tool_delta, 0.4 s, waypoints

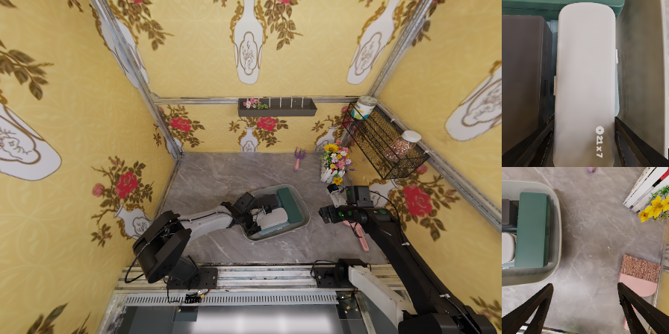R 355 659 300, -8 87 49, 97 -5 24, 89. L 24 748 280, 46 87 15, 30 1 -95, 75. Camera 800, 0 76 65, 100 1 0

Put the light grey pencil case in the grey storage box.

R500500500500500500501 L490505508497497499515
